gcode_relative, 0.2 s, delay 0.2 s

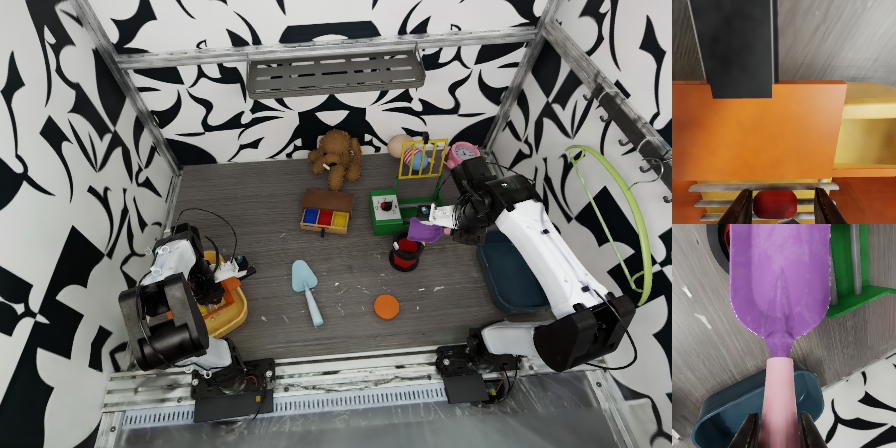R 251 -269 231, 33 -8 -94, 90 -28 34, 23. L 207 367 61, -3 -1 -100, -88 -47 3, 35. Camera -181 50 940, 56 -3 -83, -8 -100 -2

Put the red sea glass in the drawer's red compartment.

T1 G91 G1 X7.9 Y-21.6 Z-7.5 A1.6 B-0.9 C-4.9 S0.0
T2 G91 G1 X-0.4 Y-0.3 Z0.8 A0.0 B0.0 C0.0 S34.7
